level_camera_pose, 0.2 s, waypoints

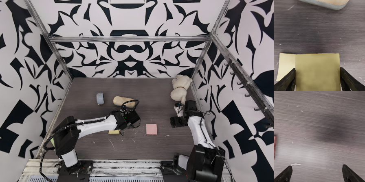R 275 805 371, -6 95 32, 99 1 16, 89. L -89 825 377, -6 88 47, 100 3 7, 75. Camera 901, 0 78 62, 100 0 0
R569701343494595532599501516089 L478706344494588547600503507075

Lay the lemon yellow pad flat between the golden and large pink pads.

R569701343494595532599501517090 L490716342499587549600501499035
